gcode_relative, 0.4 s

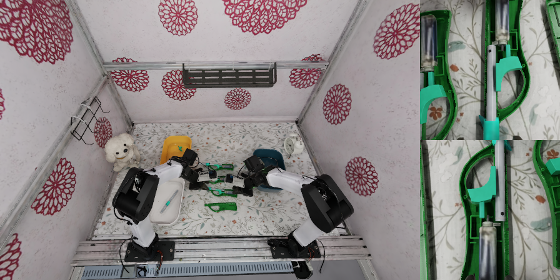R 250 -74 36, 4 57 -82, 99 -10 -2, 21. L 275 64 43, -5 -62 -79, -99 11 -2, 34. Camera -121 56 880, 64 -1 -77, -2 -100 0

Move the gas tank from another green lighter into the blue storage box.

T1 G91 G1 X0.1 Y-0.3 Z-2.1 A0.0 B0.0 C0.0 S22.0
T2 G91 G1 X-0.4 Y0.2 Z-8.9 A-0.1 B0.2 C0.0 S33.6
